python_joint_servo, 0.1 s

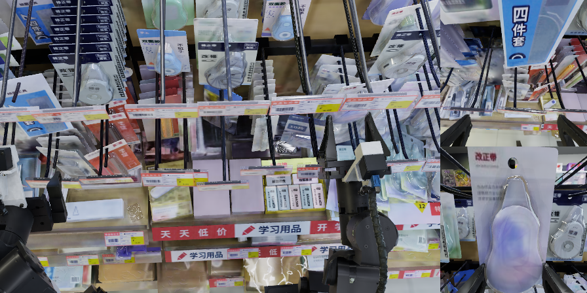R joints -10 31 51 -1 -9 3, 236 -242 463, 95 1 31, 1 -100 0, 59. L joints 41 59 103 -86 33 26, 193 276 411, 83 1 -56, 0 -100 -1, 93. Camera -83 -15 1213, 36 -3 -93, -8 -100 0
right.servo_j([-0.168, 0.549, 0.885, -0.019, -0.165, 0.052])
right.gripper.move(0.059)
left.servo_j([0.718, 1.024, 1.805, -1.507, 0.573, 0.461])
left.gripper.move(0.093)

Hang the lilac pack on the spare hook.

right.servo_j([-0.156, 0.569, 0.881, 0.003, -0.153, 0.053])
right.gripper.move(0.041)
